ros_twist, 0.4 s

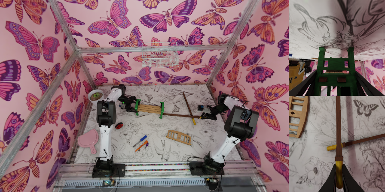R 328 -366 70, 6 46 -89, 99 -17 -2, 14. L 437 138 65, -11 -71 -70, 99 -16 0, 80. Camera -125 71 887, 64 0 -77, -2 -100 -2

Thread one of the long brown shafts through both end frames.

right_twist: {linear: {x: 0.000, y: 0.003, z: -0.001}, angular: {x: 0.00, y: 0.00, z: 0.00}}
right_gripper: {position: 0.000}
left_twist: {linear: {x: 0.001, y: -0.002, z: 0.001}, angular: {x: 0.00, y: -0.01, z: 0.00}}
left_gripper: {position: 0.039}
